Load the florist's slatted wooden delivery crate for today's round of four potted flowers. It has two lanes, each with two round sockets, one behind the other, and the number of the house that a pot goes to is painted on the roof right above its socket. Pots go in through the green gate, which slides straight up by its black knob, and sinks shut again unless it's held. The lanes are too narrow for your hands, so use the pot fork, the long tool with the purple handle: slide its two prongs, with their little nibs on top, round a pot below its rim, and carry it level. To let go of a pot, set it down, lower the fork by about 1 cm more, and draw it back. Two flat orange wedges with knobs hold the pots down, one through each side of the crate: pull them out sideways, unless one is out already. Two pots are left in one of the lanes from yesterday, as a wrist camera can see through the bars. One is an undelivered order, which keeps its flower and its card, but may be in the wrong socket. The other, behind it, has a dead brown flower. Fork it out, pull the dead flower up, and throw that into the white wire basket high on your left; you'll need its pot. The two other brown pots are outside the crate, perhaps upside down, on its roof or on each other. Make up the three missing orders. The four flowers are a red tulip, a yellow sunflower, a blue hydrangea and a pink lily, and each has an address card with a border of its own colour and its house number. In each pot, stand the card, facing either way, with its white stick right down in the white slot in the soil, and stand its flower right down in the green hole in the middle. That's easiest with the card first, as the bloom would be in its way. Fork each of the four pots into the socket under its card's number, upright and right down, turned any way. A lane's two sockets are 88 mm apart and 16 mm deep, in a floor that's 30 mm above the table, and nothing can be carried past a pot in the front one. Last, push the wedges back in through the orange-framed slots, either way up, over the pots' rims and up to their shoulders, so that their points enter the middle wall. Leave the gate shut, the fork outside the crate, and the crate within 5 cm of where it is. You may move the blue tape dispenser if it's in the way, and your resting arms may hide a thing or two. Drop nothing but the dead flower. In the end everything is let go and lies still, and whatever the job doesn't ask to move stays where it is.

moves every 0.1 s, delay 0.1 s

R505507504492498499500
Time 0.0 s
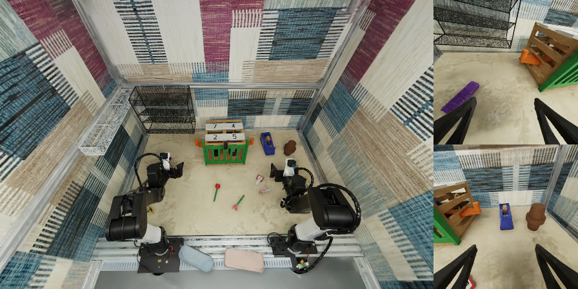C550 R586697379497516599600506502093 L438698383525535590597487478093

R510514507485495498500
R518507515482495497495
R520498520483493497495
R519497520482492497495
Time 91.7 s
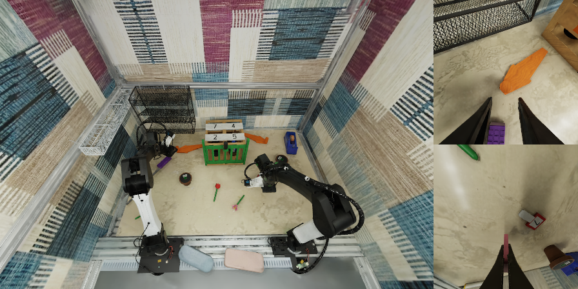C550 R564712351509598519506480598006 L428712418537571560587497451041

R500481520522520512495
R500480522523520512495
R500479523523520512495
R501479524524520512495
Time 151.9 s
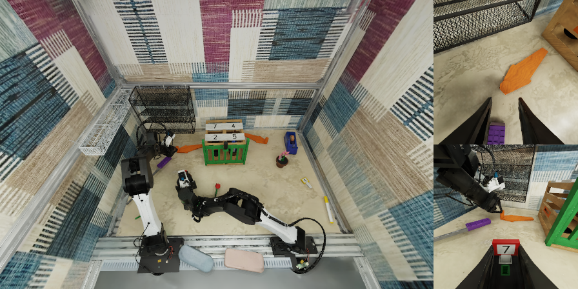C550 R451704369473507596596498528037 L428712418537571560587497451041

R501508499
R501504499
R501502500
R501502500
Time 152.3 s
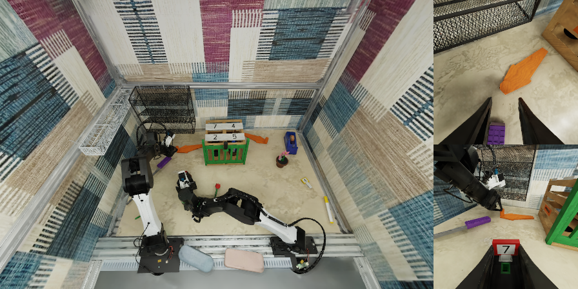C550 R451705369473507596596497528037 L428712418537571560587497451042

R501502500
R501502500
R501502500
R501502500
R501502500
R501502500
R501502500
R501502500
R501502500500501499538
R501502500500501499538
R500502500500500499532
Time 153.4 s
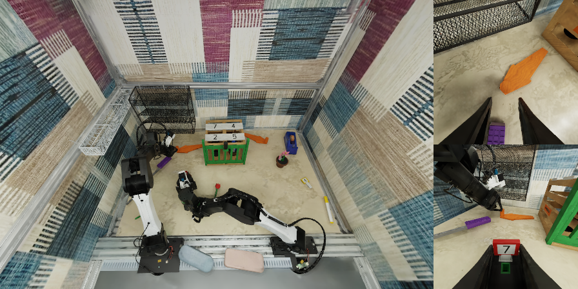C550 R451706369473507596596497528072 L428712418537571560587497451042

hold
R500498500
R500498500
R500498500
R500498500
R500498500
R500498500
R500497500
R500497500
R500497500
R501495492 L501497485496500501500
R503492484500500501500 L503493470493499501500
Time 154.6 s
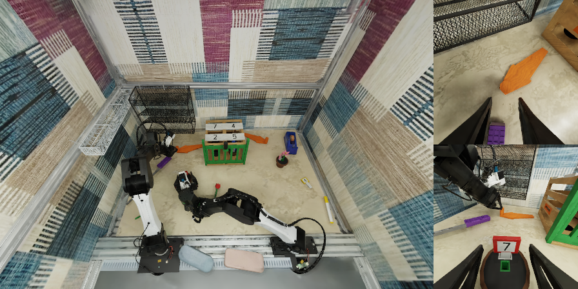C550 R451707369473508596596496528073 L428712418537571560587497451042

R503490485 L503493469493499501500
R503486486 L503483466494499503500
R503484487 L503476465495499504500
R504481487500502502500 L505477457493499505500
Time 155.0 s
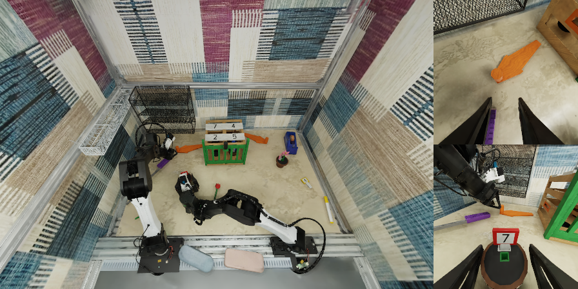C550 R453709366472509596596495528074 L429710408536576555588493452042

R503480490501503503500 L504482465494500504500
R504478484500502503500 L505484464492499504500
R506476477500501503500 L508488460490498505500
R507474471499501504500 L511488452487497505500
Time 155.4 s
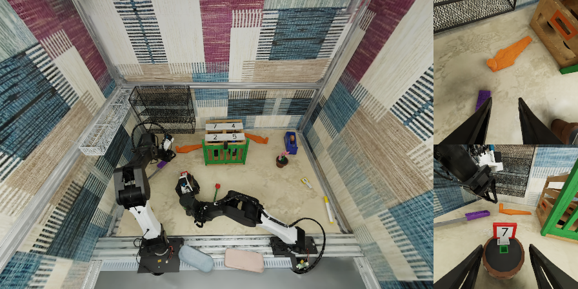C550 R455709362473510596596493528074 L429704398532580551589494454042

R504473477500501505500 L510488461490498504500
R512472483499502505500 L512488462489497504500
R523474488497503504500 L514492459487495505500
R532473489496504504500 L519492453484494505500
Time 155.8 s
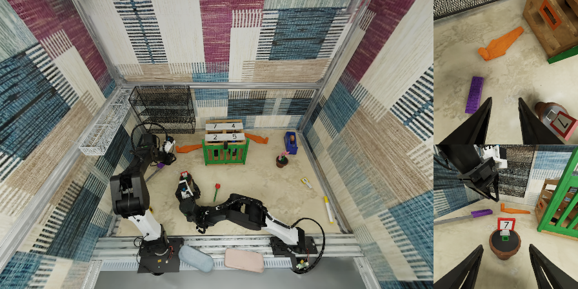C550 R458706355472512595596492529074 L434699388528585545589494455042

R524472492497503505500 L515492460487495504500
R527474495497504505500 L515490462487494505500
R533479498496504503500 L518491462485493506500
R543483500495505502500 L524489459483493507500
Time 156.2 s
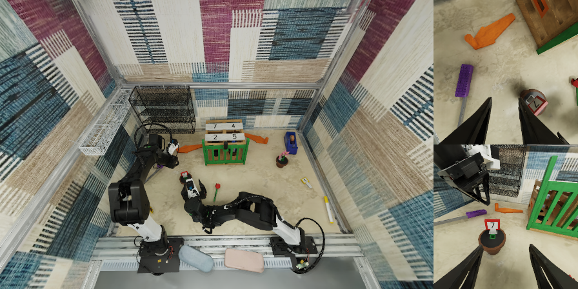C550 R467701353474515595596494527074 L440696378524591535590493458042

R532482501496504503500 L517488468488494506500
R532482502496504504500 L516485471489493506495
R536485503495504503500 L520485471489493507495
R544488501494504501500 L527484469488493507500
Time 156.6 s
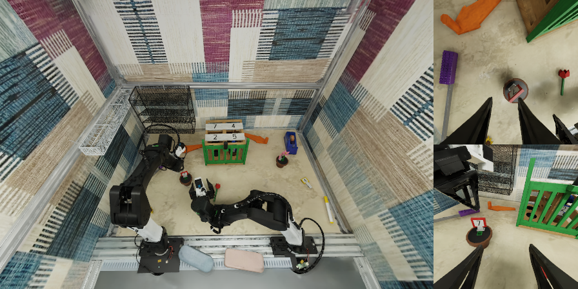C550 R478698353477520595597494524074 L449693370518595524592492461037

R530487501496503503500 L520487475491495506500
R529488501496503503500 L517493475490493506500
R532492500495503502500 L519498473489493507500
R542494500493503501500 L526499471488493508500
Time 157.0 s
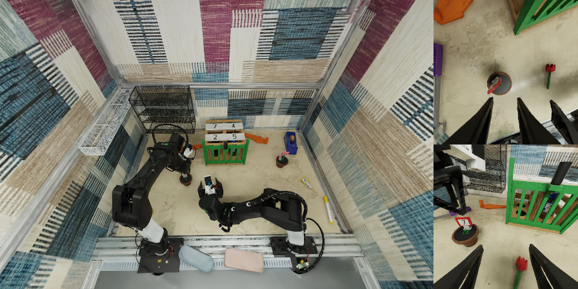C550 R489697353481524595598495521074 L458691363514598516593493463037

R531491501495503502500 L521500476490494506500
R530491500495502502500 L518507478488493507500
R532496499495502501500 L520511477486492508500
R542500499494502500500 L527513475484493509500
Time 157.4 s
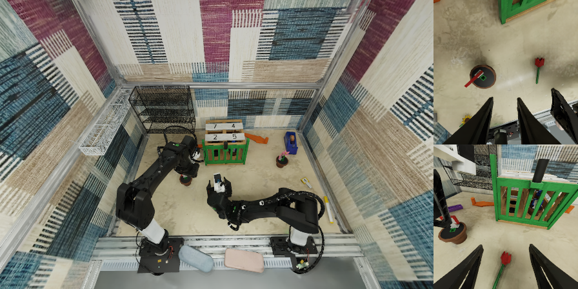C550 R500695353483529594598495519074 L468692357510599507594493466037

R532497500495502501500 L521510479487494508500
R531496500495502502500 L519510482487493508500
R533499499495502502500 L521511483487492509500
R542502499494503501500 L529515484485492510500
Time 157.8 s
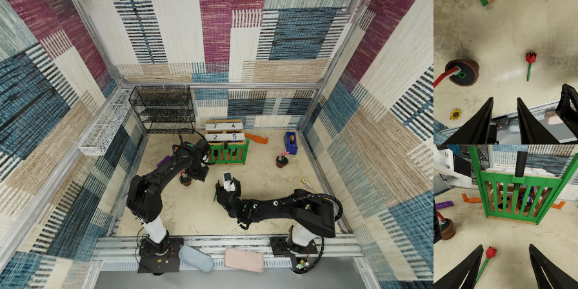C550 R512695354485534593598496517074 L478696353505600496595494469037

R530500499495502501500 L522512484487495509500
R527500500495502501500 L520513490489494508500
R526502499496502501500 L518511496491494506500
R532504499496503500500 L521511500492494505500
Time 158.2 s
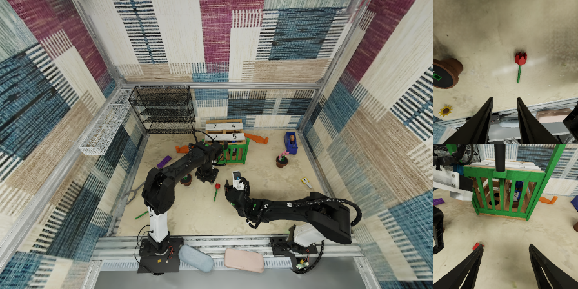C550 R522696354488538592599497514074 L488700352500599488596496472037

R528502499496502501500 L521512498491496505500
R520500500497502502500 L515510494492497505500
R517501500497501502500 L508510492492497505500
R515502499498501501500 L501510489493497506500
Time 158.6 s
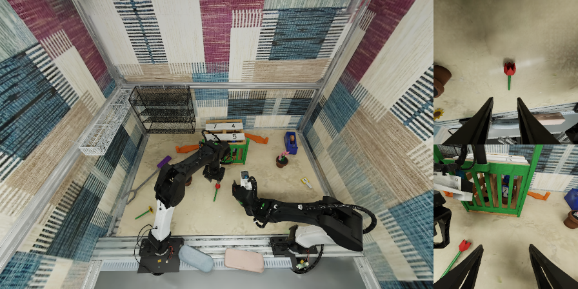C550 R530697354490541591599497512074 L495704354500599484597496474037

R514501499 L499511488493498506500
R511499499499501501500 L499511489494499506500
R510498500 L499510489494499505500
R510498500499502501500 L499510490495499505500
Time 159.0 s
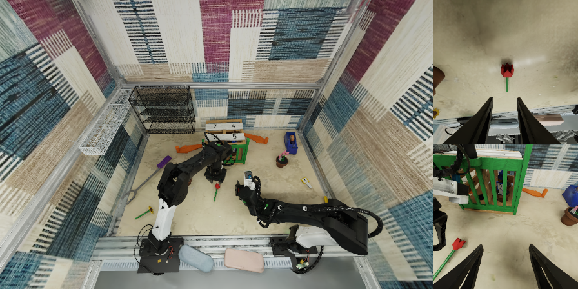C550 R534698354491542590599498511074 L496707353498598481597497475037

R510499500 L499510491495499505500
R509499499 L499510491495499505500
R507499499 L498509492495499504500
R504498499 L497506493496499504500
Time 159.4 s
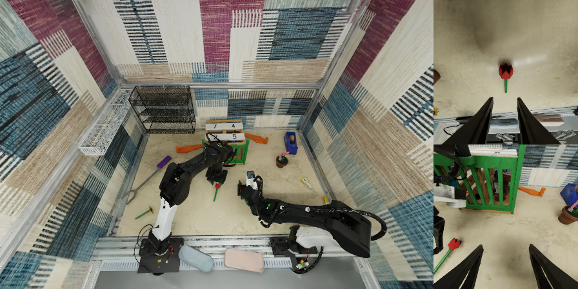C550 R537699354492543590599498510074 L497709352497598479597498476037

R502497500 L497504494497499503500
R502496500 L496503494497499504500
R502496500 L496503493497499504500
R502496499 L496503493497499504500
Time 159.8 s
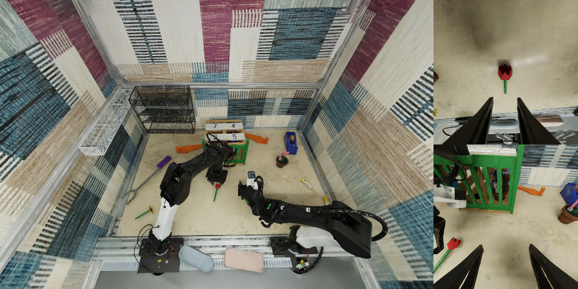C550 R537699354492543590599498510074 L497709352497598479597498476037

R501497499 L496503493497500504500
L496502494497500503500
L496501495498500503500
L497500498
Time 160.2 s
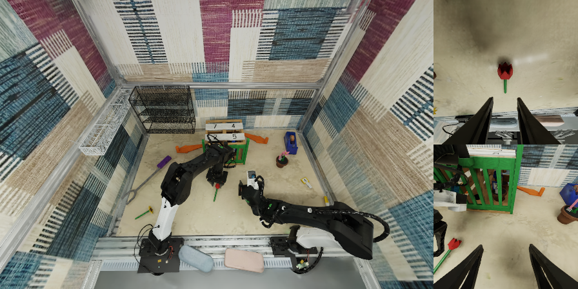C550 R537698354492543590599498510074 L497710350495597477597500476037

L498499499
hold
hold
hold
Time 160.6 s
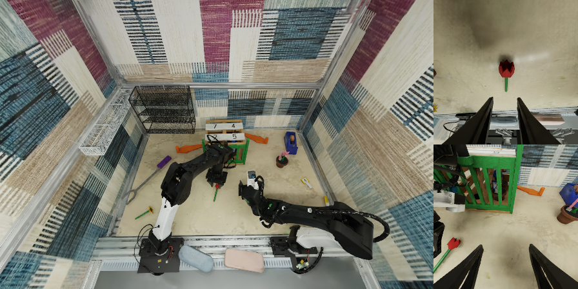C550 R537698354492543590599498510074 L496710350494597476597500477037

hold
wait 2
L503509503501500499500
L505517504502499498500
L504524503
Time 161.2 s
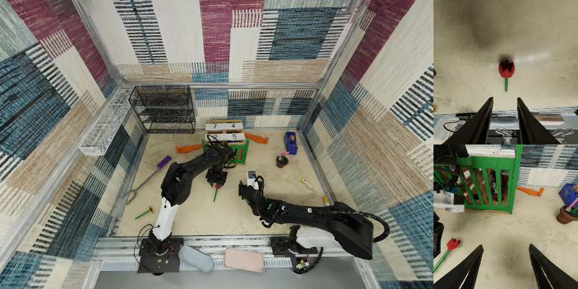C550 R537698354492543590600498509074 L497711350494597476597500477037

L502527500
L502525500
L503521501
L504514502
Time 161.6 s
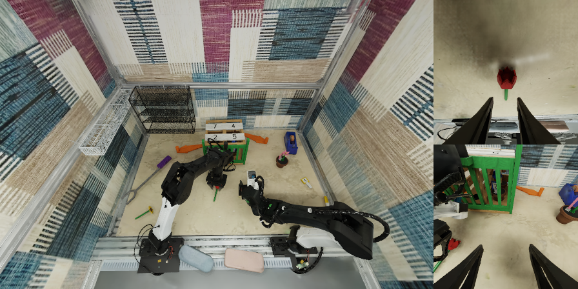C550 R537698354492543590600498509074 L496718349494597476597500477037

L503512501
L502511499500500499500
L500512497
L500513496
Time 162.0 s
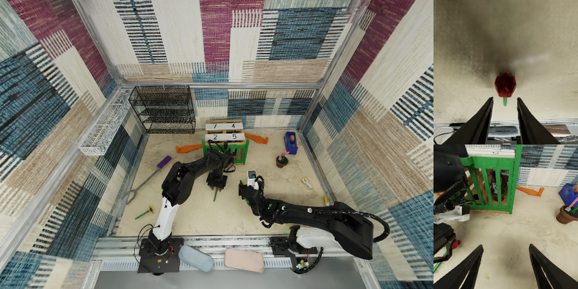C550 R537698354492543590600498509074 L496720349495597477597500477037

L499513495499500500500
L500511497
L501508499
L501506499
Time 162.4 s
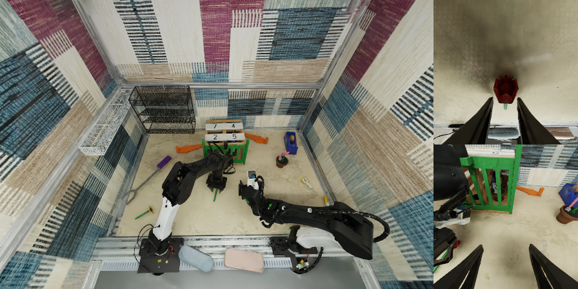C550 R537698354492543590600498509074 L496722348494597476597500477037

L500505499
L500505498
L500503499
hold
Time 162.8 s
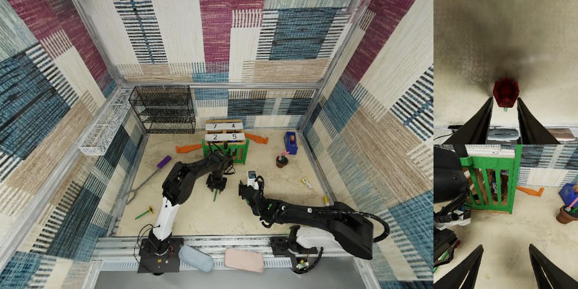C550 R537698354492543590600498509074 L496723348494597476597500477037

hold
hold
hold
hold
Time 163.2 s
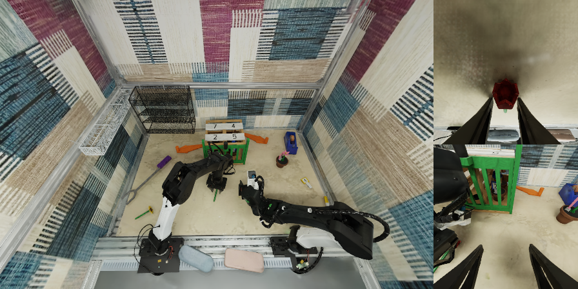C550 R537698354492543590600498509074 L496723348494597476597500477037

L500500499500500500463
L500500499500500500463
L500500500500500500485
L500499500500500500494
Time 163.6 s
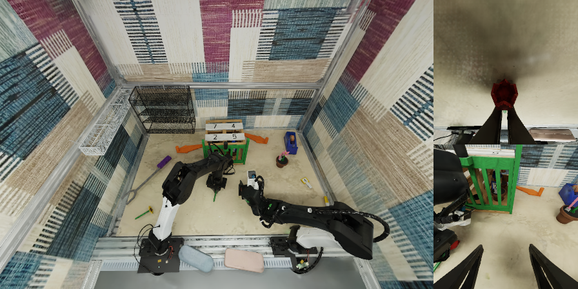C550 R537698354492543590600498509074 L496724348494597476597500477006

L500499500500500500494
L500500500500500500494
L499487504504498500494
L499476507508497500494
L491471505515494500494
L484466502521493500494
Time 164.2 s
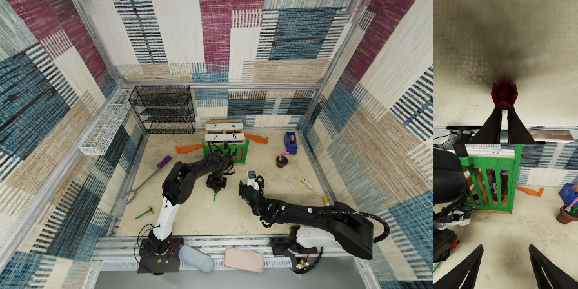C550 R537698354492543590600498509074 L495723348494597479598502480006

L478465500526491500494
L479469504529491500494
L480474507530490500494
L480477508531489500494
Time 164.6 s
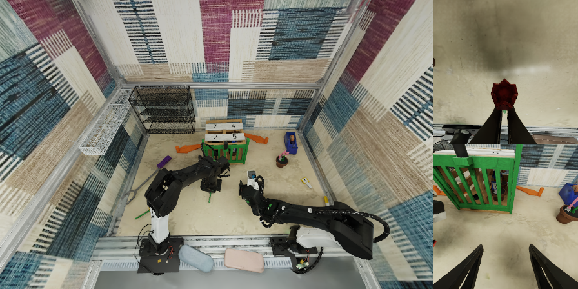C550 R537698354492543590600498509074 L487715344493600499599507487006

L480476510531489500494
L480474511532489499494
L480473511533489499494
L478473510533488499494
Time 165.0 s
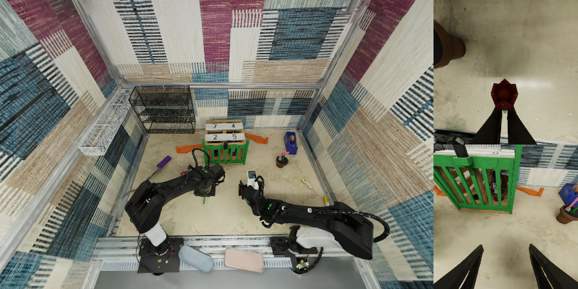C550 R537698354492543590600498509074 L479710341491597523599510498006

L478473510533488499494
L477472510533488499494
L477471510533488500494
L476470509533487500494
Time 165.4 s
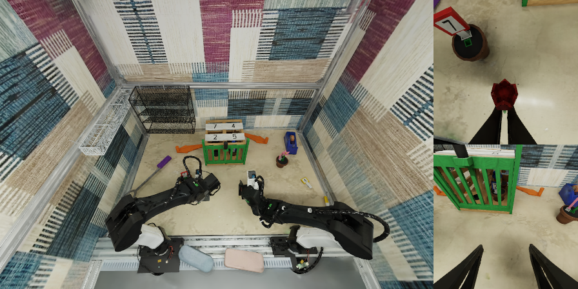C550 R537698354492543590600498509074 L472706339487588546599510508006

L476470508532487499494
L477471507530488499494
L481473508526489499494
L484475508523491499494
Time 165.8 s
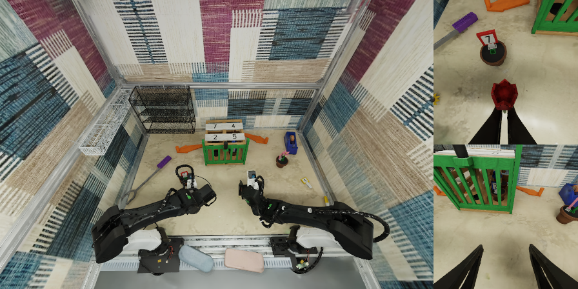C550 R537698354492543590600498509074 L466701339482575564598508518006

L486478507521492499494
L487480505519493499494
L489481504517494498494
L491482505515495498494
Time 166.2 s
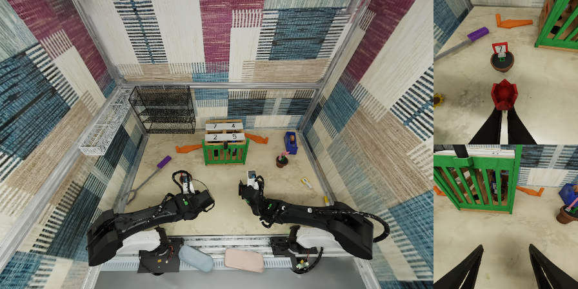C550 R537698354492543590600498509074 L462699338478566572597505524006

L491483504514495498494
L491483503514496499494
L491484502514496499494
L493486502512497499494
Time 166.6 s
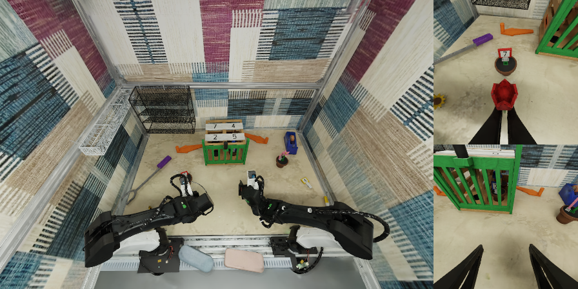C550 R537698354492543590600498509074 L460697338477560576596503526006

L494487504509497499494
L496488504508498500494
L496488504507498500494
L496489504506498499494
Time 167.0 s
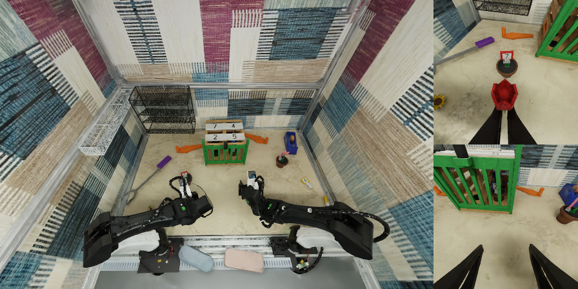C550 R537698354492543590600498509074 L460697338477558578596502527006

L497490504506498499494
L497491503505499500494
L498494503503499500494
L499497502
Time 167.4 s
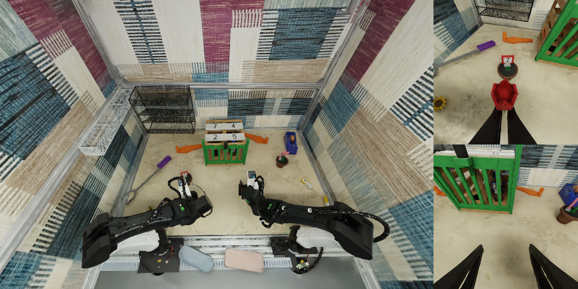C550 R537698354492543590600498509074 L459694339476555580596500529006

hold
hold
hold
hold
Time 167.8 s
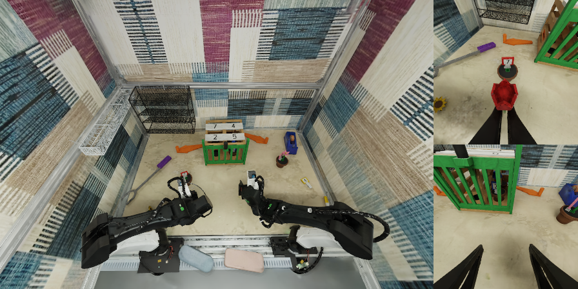C550 R537698354492543590600498509074 L459694339476554581596499529006

L504494513506501500494
L507487525511501500494
L504485538516499501494
L502483545518498502494
